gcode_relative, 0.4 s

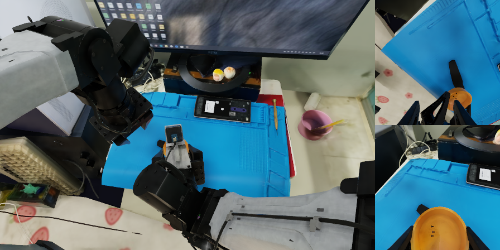R 267 58 64, 87 21 -45, 21 -98 -4, 63. L 275 145 134, 10 -2 -99, 74 -67 9, 44. Camera 39 -3 542, 53 7 -84, 6 -100 -4

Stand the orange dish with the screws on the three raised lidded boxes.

T1 G91 G1 X49.7 Y21.1 Z2.1 A0.1 B0.0 C-0.6 S22.0
T2 G91 G1 X-25.8 Y25.6 Z44.1 A2.0 B-2.9 C-9.4 S43.9
